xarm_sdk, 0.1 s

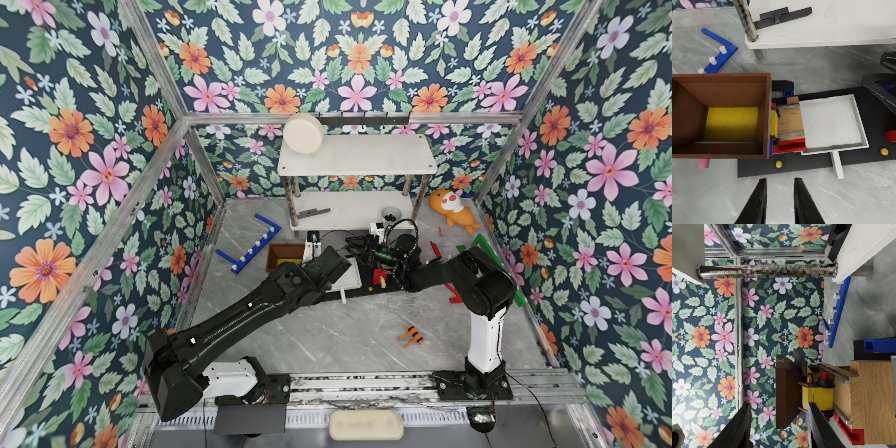R 383 29 173, 37 93 0, 0 0 -100, 39. L 261 142 231, 69 7 -72, 1 -100 -9, 21. Camera -125 84 908, 63 -1 -78, -2 -100 0
right.set_servo_cartesian([383.2, 28.6, 173.3, -90.0, 0.3, -21.8])
right.set_gripper_position(351)
left.set_servo_cartesian([260.6, 141.5, 230.5, -173.3, -43.5, -4.1])
left.set_gripper_position(184)

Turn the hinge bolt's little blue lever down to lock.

right.set_servo_cartesian([383.3, 28.6, 173.2, -90.0, 0.3, -21.8])
right.set_gripper_position(359)
left.set_servo_cartesian([276.3, 140.6, 232.0, -178.7, -45.2, -2.1])
left.set_gripper_position(198)
